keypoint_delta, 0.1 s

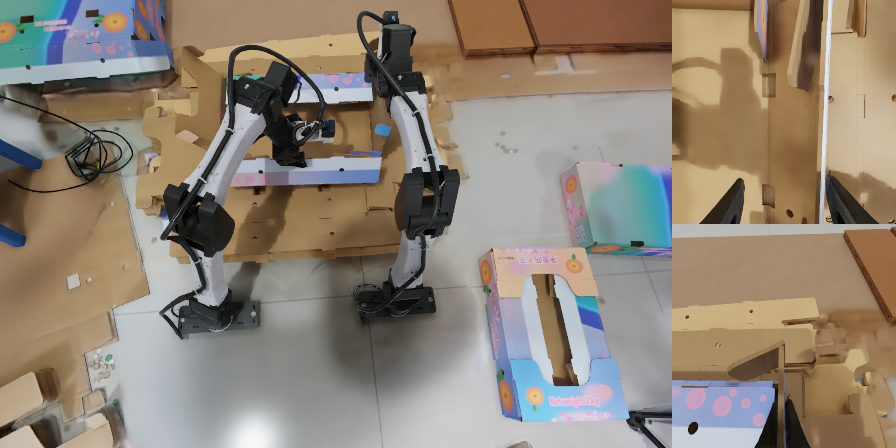R 132 728 722, -5 55 84, 100 1 6, 3. L -60 793 490, 37 93 6, 6 4 -100, 56. Camera 1017, 3 93 36, 100 -3 0

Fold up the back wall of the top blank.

R500500500504500500495500500 L496490518496507515497492523
